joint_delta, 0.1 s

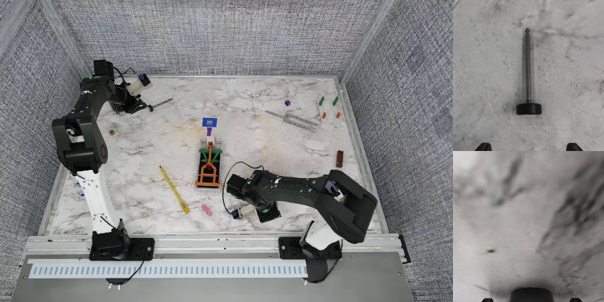R joints 57 89 43 -59 14 -45, 127 -184 16, 8 -34 -94, 97 24 0, 50. L joints 8 129 109 -44 27 60, 538 299 94, 45 -40 -80, -81 -56 -18, 50. Camera -144 -15 923, 48 -2 -87, -1 -100 2

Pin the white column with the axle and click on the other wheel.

R499499498499505499501
